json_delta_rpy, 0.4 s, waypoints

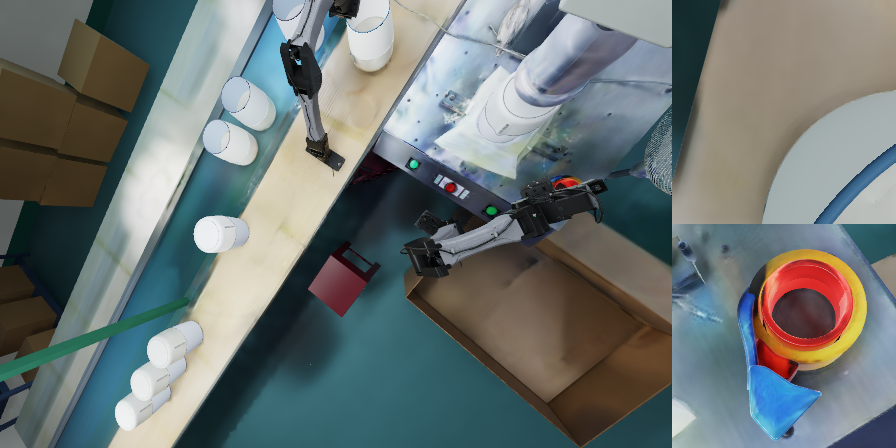R 244 -451 168, 55 -30 -78, -49 -87 -1, 80. L 475 449 155, 36 19 -91, 27 -96 -9, 8. Camera -49 -142 968, -18 22 -96, 55 -79 -28

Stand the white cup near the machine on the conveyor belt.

{"right": {"position": {"x": 0.0, "y": 0.1, "z": -0.1}, "rotation": {"roll": 0.1, "pitch": 0.0, "yaw": -0.1}, "grip": 0.88}, "left": {"position": {"x": -61.8, "y": 42.3, "z": 39.7}, "rotation": {"roll": 1.8, "pitch": -4.3, "yaw": 4.8}, "grip": 0.00}}
